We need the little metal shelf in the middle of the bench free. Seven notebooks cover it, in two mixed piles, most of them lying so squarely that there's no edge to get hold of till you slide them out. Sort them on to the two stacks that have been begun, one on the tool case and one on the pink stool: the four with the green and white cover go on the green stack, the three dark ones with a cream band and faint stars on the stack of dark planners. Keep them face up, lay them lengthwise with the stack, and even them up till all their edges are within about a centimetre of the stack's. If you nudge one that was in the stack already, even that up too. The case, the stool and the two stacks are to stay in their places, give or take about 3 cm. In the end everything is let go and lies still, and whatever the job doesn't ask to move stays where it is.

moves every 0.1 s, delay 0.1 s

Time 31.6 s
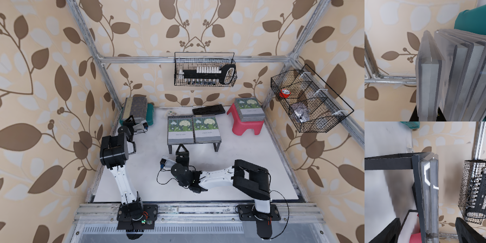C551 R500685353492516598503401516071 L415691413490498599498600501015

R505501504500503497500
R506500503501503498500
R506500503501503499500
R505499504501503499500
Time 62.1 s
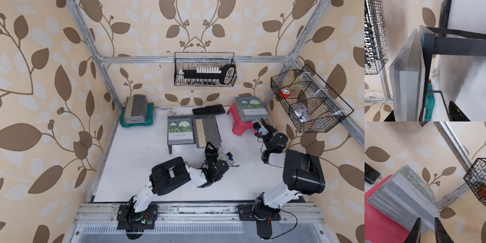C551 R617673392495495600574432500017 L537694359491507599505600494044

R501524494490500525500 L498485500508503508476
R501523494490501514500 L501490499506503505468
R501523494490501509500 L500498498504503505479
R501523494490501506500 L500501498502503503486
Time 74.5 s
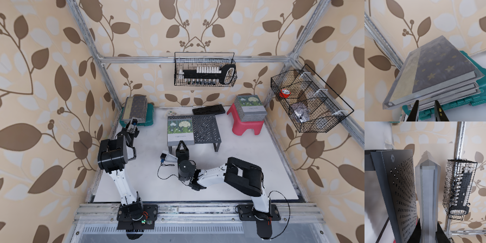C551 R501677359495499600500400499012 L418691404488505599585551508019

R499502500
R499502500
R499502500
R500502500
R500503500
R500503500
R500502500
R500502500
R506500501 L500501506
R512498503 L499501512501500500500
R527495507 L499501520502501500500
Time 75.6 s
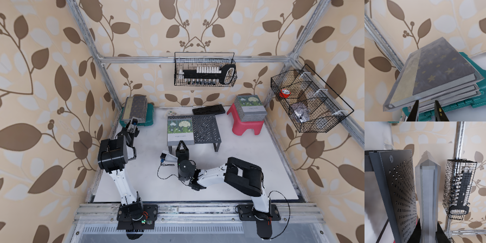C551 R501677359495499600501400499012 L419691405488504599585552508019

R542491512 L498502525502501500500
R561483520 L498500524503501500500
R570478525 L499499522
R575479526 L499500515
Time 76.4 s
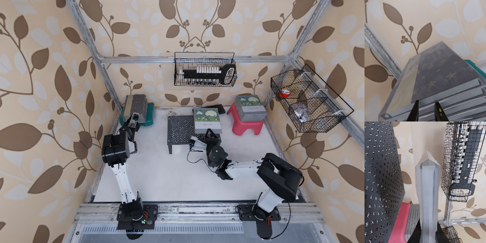C551 R542668374501498600502400498012 L418691416490499599585552509019

R565494523499493497490 L500498489
R564496522498492497490 L502495473499500499514
R562497521498491497490 L502489459500500499514
R561500520497491497490 L502476454503500500516
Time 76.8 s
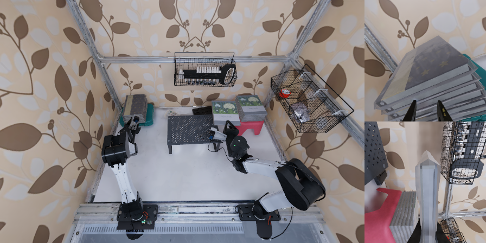C551 R573663385503497600501400497012 L419696409490506599586551506032

R561502519497491498490 L501466457507500501509
R560502520497490498490 L498469467507500501508
R559498522499490499490 L498477475505500501500
R552497524500490500490 L498484485503500500500
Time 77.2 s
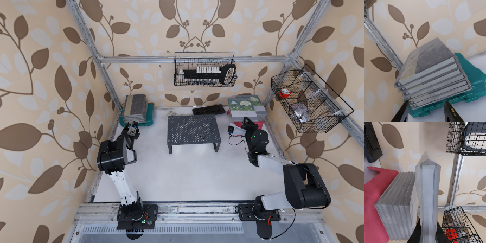C551 R596664392504500600499400500012 L420690399489502599585552508043

R546503524499490500490 L498488490
R535508520499490500490 L498489494
R528509518499492500490 L498491494
R515509514500493500490 L498491494
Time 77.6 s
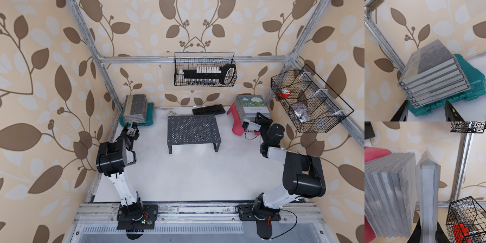C551 R615666400501502600500400502012 L420689397490502599585552508044

R507506511501494499490 L498492496
R501500506502496499490 L498495498
R500496503503497499490
R501492501504499499490
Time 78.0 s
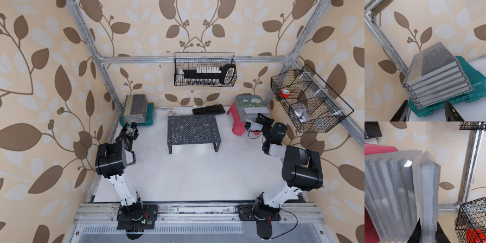C551 R618670403496504600501400504012 L420687396489500599585552509044

R502492501503499499490
R503493501503500499490
R503494501
R503496501
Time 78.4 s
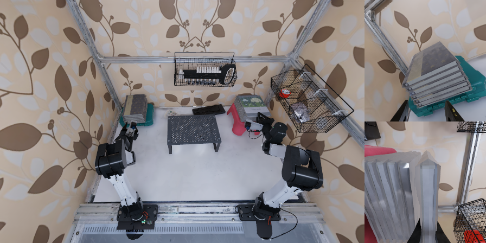C551 R618668403495503600501400503012 L420687396489500599585552509044

R502498501
hold
hold
hold
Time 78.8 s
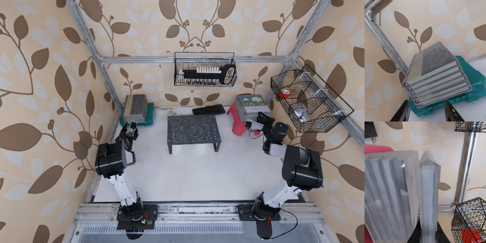C551 R618668403495501600500400501012 L420687396489500599585552509044

hold
R500504500
R500507500
R500511500
R500513499
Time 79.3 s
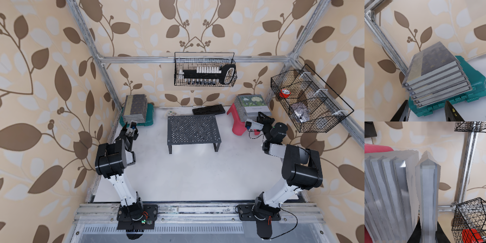C551 R619668404495501600500400501012 L420687396489500599585552509044

R499513498499500500505
R499513497
R499516496499500500537
R499519496499500500537
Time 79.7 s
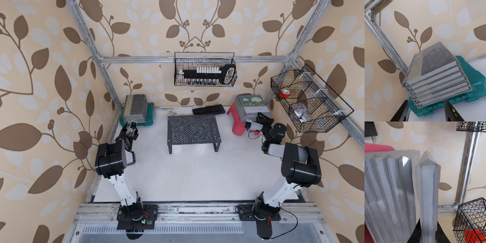C551 R619669404495498600499400498026 L420687396489500599585552509044

R499524495497500501522
R498529494494500502500
R498529489492501502500
R498529485491501502500
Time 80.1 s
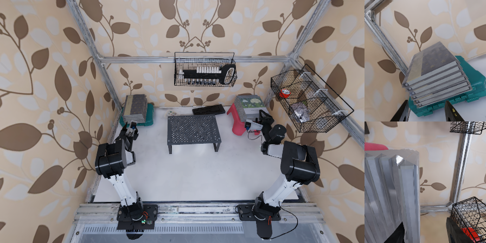C551 R619669404495493600498400493048 L420687396489500599585552509044

R497527476490502511500
R497521468490502519500
R496510465491502538500
R498504466492502553500
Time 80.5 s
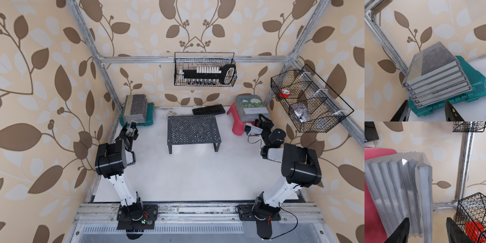C551 R618672398495496600508400497048 L420687396489500599585552509044

R499510475490501565469
R501521482488499572469
R502530489486499566482
R502533492486499558500
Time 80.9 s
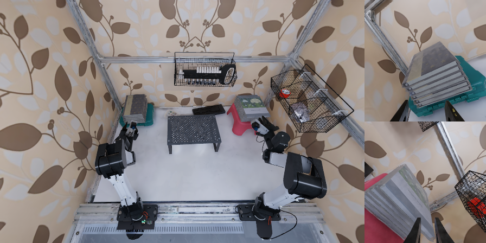C551 R617668392495493600564423498017 L420687396489500599585552509044

R501531493487500540500
R501528493488501526500
R501527493489501515500
R501527493489502509500
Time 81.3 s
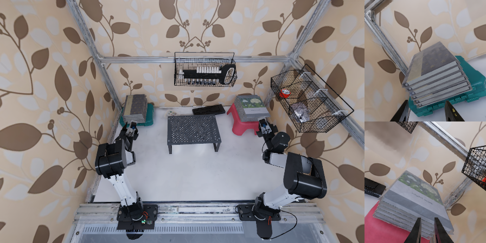C551 R617670392495494600583444501017 L420687396489500599585552509044

R500526493490502506500
R500526493490502505500
R500523499491501504500
R500517505493500503500
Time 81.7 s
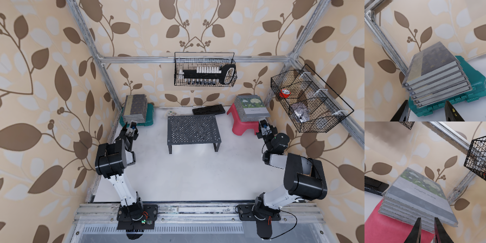C551 R617674390496499600586449503017 L420687396489500599585552509044

R499511511495499501500
R499508516497499501500
R499507515
R500509511497499500500
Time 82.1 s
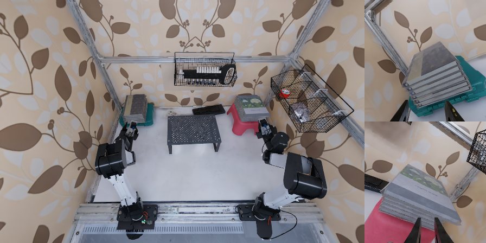C551 R618674392496500600586450504017 L420687396489500599585552509044

R498508507497499500500
R497507506
R497507506
R497507506
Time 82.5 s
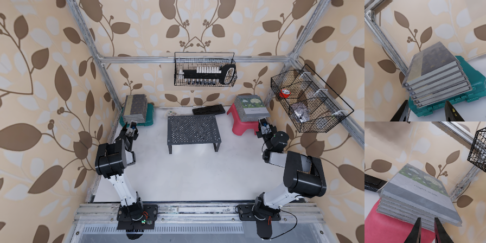C551 R618675393496501600587450504017 L420687396489500599585552509044

R497507505
R498506503
R499503501
hold
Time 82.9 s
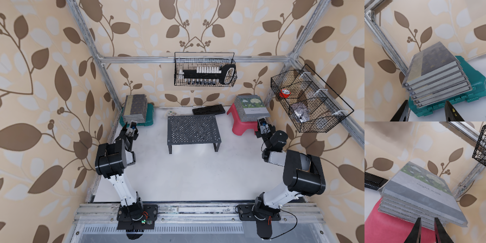C551 R618677394496503600587451506017 L420687396489500599585552509044

hold
hold
hold
hold
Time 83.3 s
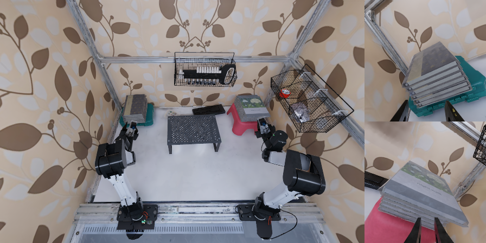C551 R618677394496504600587450506017 L420687396489500599585552509044

R499499506
R499499512501499500500
R498499520
R499500524501498500500
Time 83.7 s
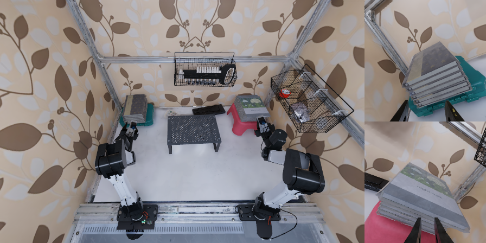C551 R617676397494503600586450506017 L420687396489500599585552509044

R498500523
R499501521501498500500
R498502514
R499502509
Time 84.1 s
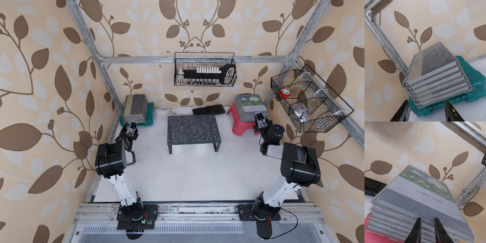C551 R617676404493501600586450507017 L420687396489500599585552509044

R499501504
R499501502
R500500495500500501504
R500499488
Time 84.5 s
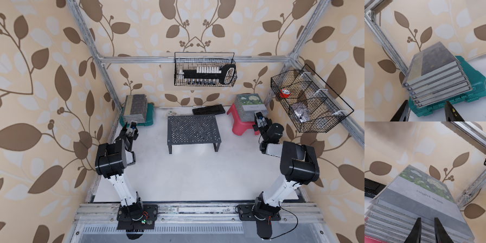C551 R617676406492501600586449507017 L420687396489500599585552509044

R501496473500500501515
R502491457500500501512
R502484451502499500516
R505481453503499500510
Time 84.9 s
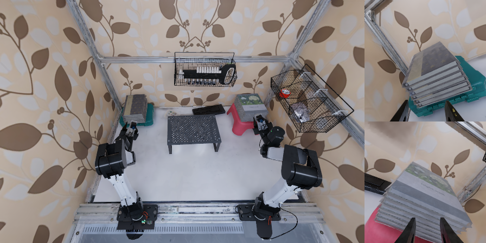C551 R616674396493502600586450507035 L420687396489500599585552509044

R503489464501499500509
R501498473
R499503483498498502500
R500506489498499502500
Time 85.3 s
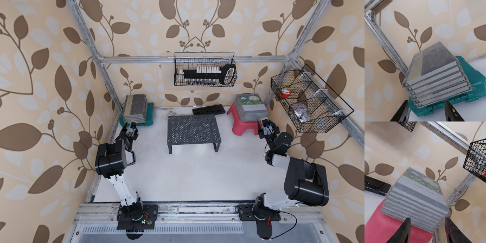C551 R617670389493499600586449506044 L420687396489500599585552509044

R500506492
R500504493
R501504493
R501503493
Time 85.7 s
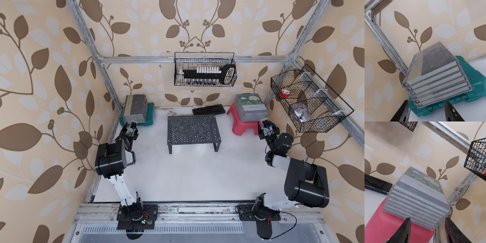C551 R617671388492500600586449507044 L420687396489500599585552509044

R501502494
R500499497
hold
hold
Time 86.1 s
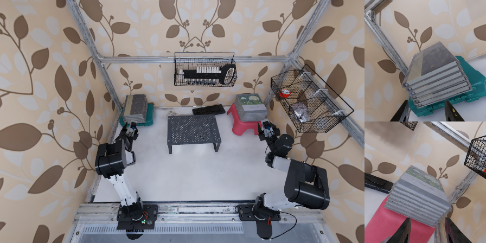C551 R617671386492501600586450507044 L420687396489500599585552509044

hold
hold
hold
hold
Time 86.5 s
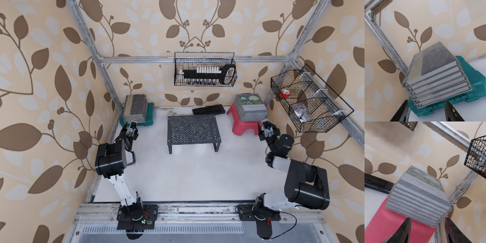C551 R617671386492501600586450507044 L420687396489500599585552509044

hold
hold
hold
hold
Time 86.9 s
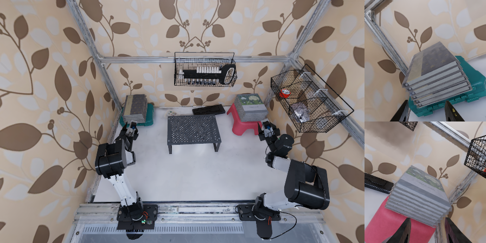C551 R617671386492501600586450507044 L420687396489500599585552509044

hold
hold
hold
hold
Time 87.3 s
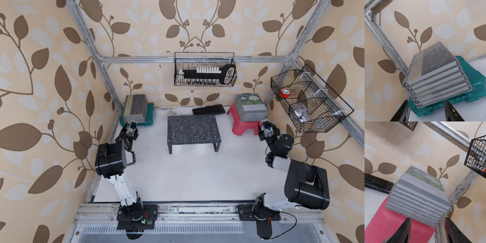C551 R617671386492501600586450507044 L420687396489500599585552509044

done
